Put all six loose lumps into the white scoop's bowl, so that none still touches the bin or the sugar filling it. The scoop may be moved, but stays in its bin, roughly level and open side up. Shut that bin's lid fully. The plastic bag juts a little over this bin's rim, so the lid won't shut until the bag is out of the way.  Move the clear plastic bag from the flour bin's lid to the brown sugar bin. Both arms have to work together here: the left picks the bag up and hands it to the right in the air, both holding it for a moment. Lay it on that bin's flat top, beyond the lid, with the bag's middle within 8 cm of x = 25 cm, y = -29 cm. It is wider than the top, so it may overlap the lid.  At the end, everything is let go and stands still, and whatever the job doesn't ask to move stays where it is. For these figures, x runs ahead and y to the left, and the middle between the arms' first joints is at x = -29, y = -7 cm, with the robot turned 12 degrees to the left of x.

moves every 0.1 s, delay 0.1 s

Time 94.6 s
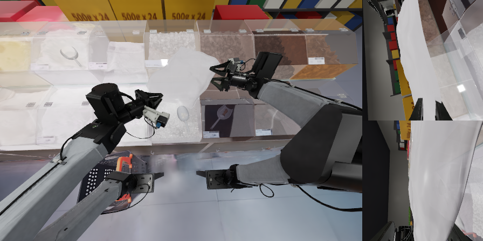C564 R535581347413517547520598501059 L483585320567528569477596483014

R495520500493500501492
R496518500494500501492
R498514500495500500492
R499508501497501500492
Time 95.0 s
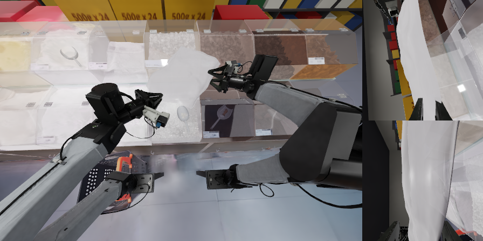C564 R533585346413519546520598497047 L483585321567528569477596483014

R500503501499500500492
R500501500500500500492
R500500500500500500492
R500500500501500500492
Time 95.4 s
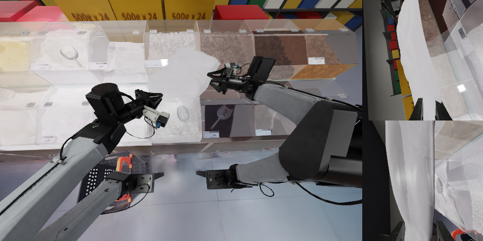C564 R533586347413520546520598495036 L483585321567528569477596483014

R500500500501500500492
R500500500500500500492
R500500500500500500492
R500499500500500500492
